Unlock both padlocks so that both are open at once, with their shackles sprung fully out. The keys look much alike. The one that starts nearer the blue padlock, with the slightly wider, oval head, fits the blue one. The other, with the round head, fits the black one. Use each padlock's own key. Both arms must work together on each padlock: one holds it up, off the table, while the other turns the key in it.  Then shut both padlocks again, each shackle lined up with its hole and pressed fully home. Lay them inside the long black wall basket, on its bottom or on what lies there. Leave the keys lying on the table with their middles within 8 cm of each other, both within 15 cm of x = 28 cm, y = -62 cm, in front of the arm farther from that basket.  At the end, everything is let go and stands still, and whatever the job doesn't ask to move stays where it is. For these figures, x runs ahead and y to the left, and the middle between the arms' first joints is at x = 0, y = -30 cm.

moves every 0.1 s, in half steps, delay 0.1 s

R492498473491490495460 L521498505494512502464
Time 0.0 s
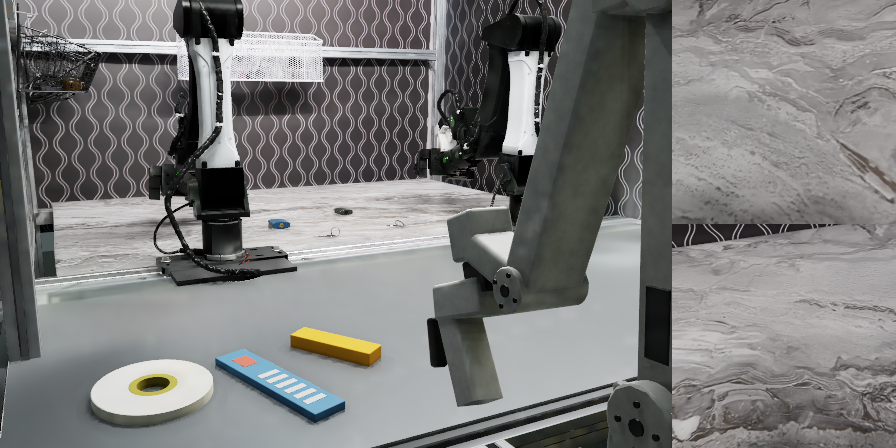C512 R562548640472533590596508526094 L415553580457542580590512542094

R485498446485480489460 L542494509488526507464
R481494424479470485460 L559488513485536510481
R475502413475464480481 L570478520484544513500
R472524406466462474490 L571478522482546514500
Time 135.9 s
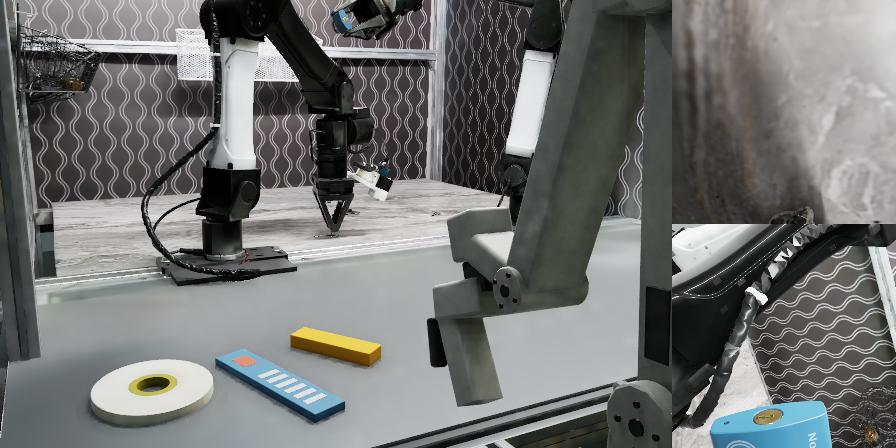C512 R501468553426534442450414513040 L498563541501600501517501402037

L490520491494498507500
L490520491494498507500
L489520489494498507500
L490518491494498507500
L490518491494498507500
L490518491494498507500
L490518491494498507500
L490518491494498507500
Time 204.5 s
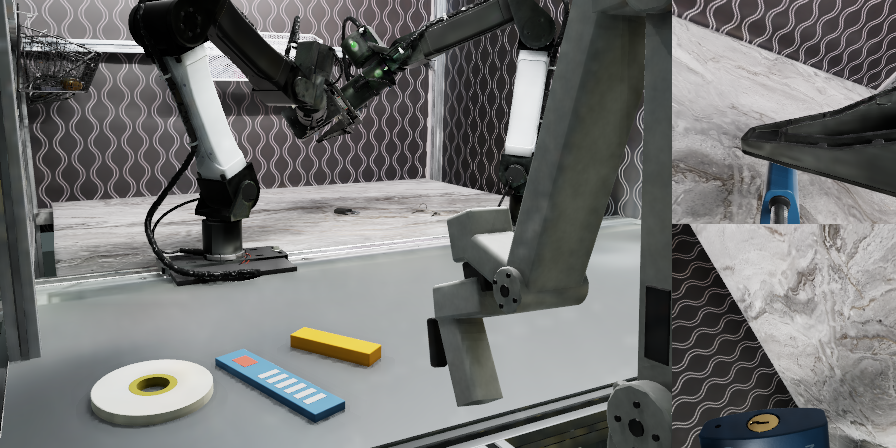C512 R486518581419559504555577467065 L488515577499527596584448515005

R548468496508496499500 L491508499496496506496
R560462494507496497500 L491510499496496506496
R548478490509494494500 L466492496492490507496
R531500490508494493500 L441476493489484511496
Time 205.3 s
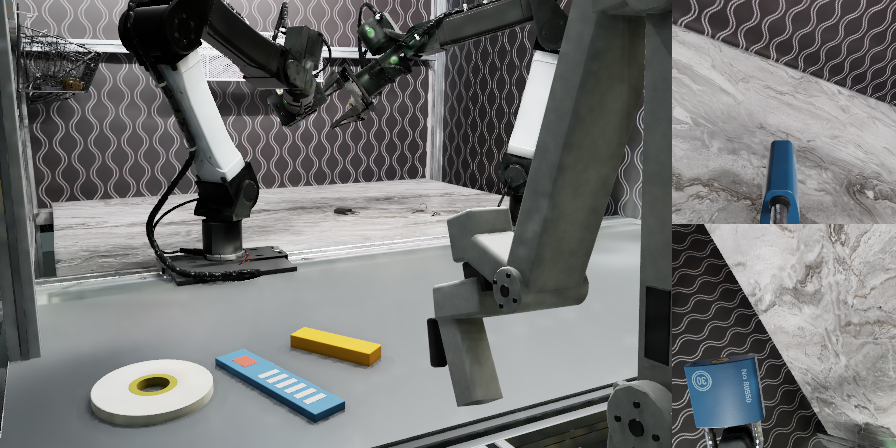C512 R494511581418558505553578467061 L478508576490529595583450524005

R517546504527472475500 L415460482479482519496
R513548501527468475500 L419462480479482519496
R513542501527468475500 L421460479479484517496
R512534504528468478500 L420456477479484517496
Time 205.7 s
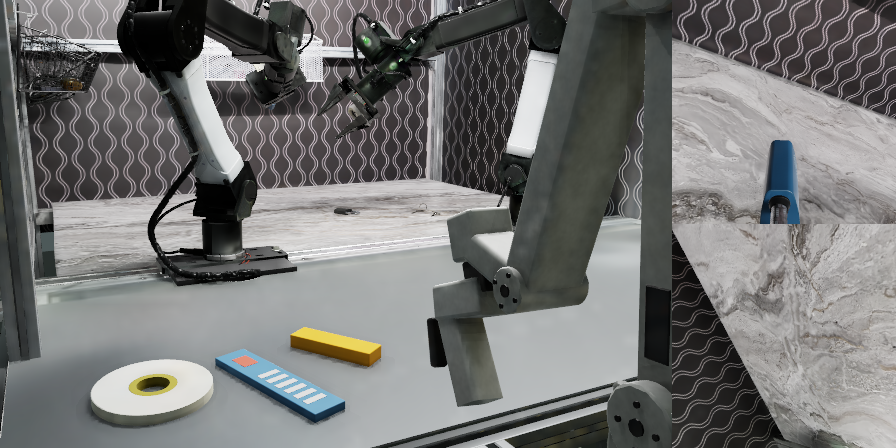C512 R496518582425566502564574478059 L465500576478533592582456536005

R514530503530466478500 L420454477479484517496
R514532503528466478500 L422454477481484516496
R515534505527466476500 L422456477480484514496
R515534505527466476500 L422460477478484515496
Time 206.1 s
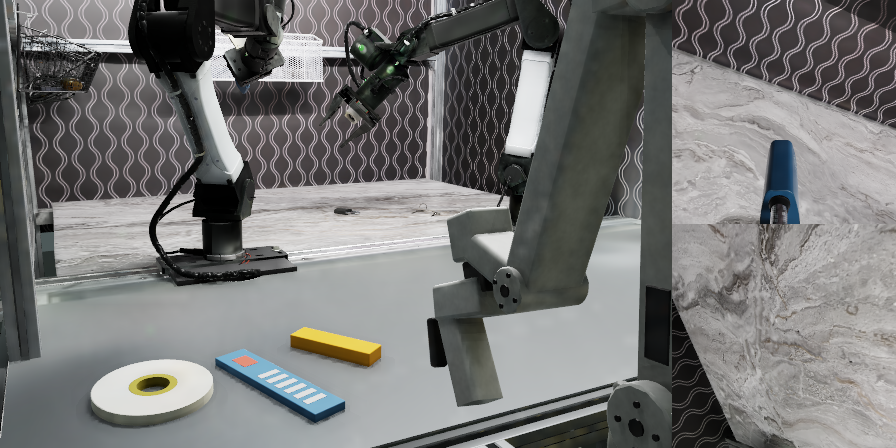C512 R498522583431572500572569492059 L452491574467536587580462546005

R517534504527466476500 L423460479478484515496
R517534506527466476500 L426462480478486515496
R518536508528468474500 L426462480477486513496
R519536510528468474500 L427462479477486513496
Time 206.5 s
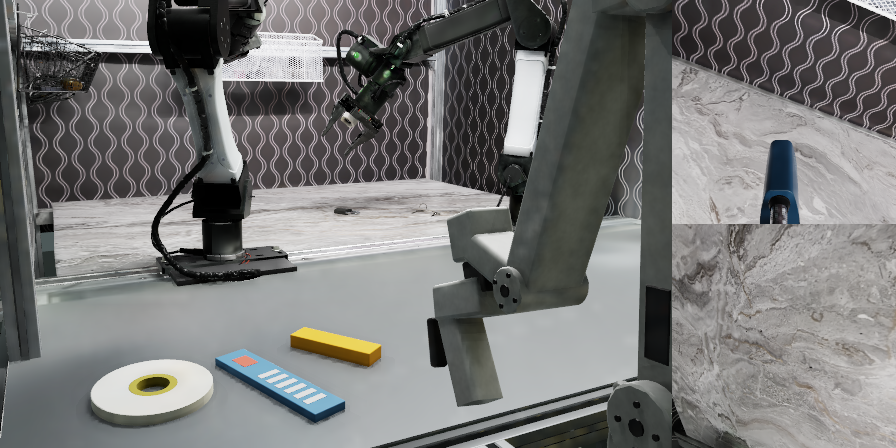C512 R499527584437578497578563506059 L439482572456538581577469556005

R519538510528468474500 L427460479477486513496
R521538509527466475500 L429460478477486513496
R521538509527468475500 L429460478477486511496
R521538509527468475500 L429458478478486511496
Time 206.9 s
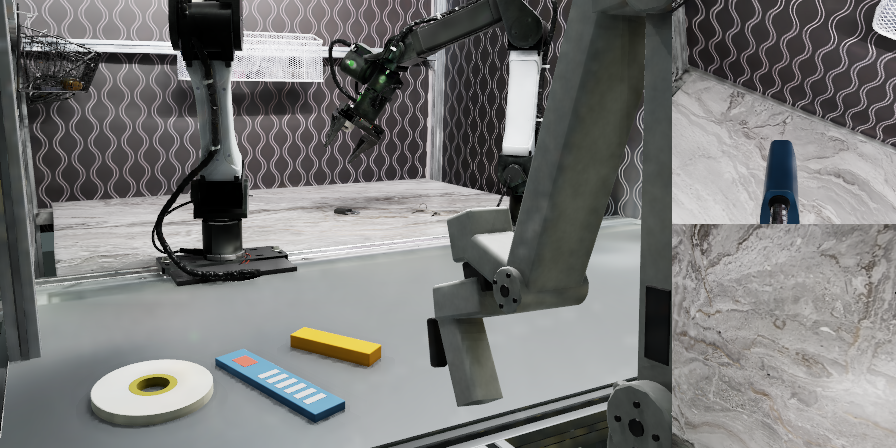C512 R501532585445584498582554521059 L427474571446540574572477565005

R521536511528468472500 L429458478478486511496
R521536511526466473500 L429460478478486511496
R521536511526466473500 L429460478478486511496
R523538510526466473500 L429460478478484511496
